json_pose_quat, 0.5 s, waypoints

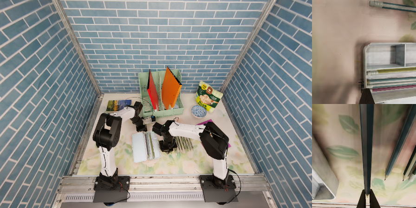R 169 -25 36, -24 -3 -97, 14 -99 -1, 6. L 327 123 39, -9 -42 -90, -96 -20 19, 0. Camera -123 64 885, 64 -2 -77, -1 -100 1
{"right": {"position": [0.169, -0.025, 0.036], "rotation": [0.006, 0.990, 0.069, -0.120], "gripper": 0.006}, "left": {"position": [0.327, 0.123, 0.039], "rotation": [0.199, 0.767, -0.602, 0.095], "gripper": 0.000}}

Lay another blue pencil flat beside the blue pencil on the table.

{"right": {"position": [0.177, -0.040, 0.022], "rotation": [0.005, 0.991, 0.079, -0.111], "gripper": 0.000}, "left": {"position": [0.326, 0.128, 0.033], "rotation": [0.186, 0.770, -0.604, 0.085]}}
